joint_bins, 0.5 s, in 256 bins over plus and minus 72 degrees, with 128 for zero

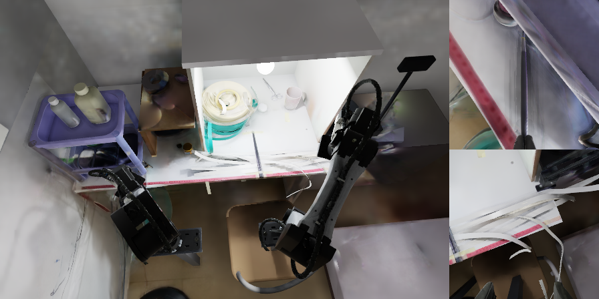R joints -37 60 74 -76 -8 -14, 193 -325 252, 46 -17 -87, -35 -94 0, 48. L joints 35 73 16 12 -4 -23, 235 390 25, 54 46 -71, 79 -57 23, 3. Camera -159 17 938, 49 -2 -87, -7 -100 -2

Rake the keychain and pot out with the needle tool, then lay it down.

128 128 128 128 128 128 133 119 131 131 126 112 105 0
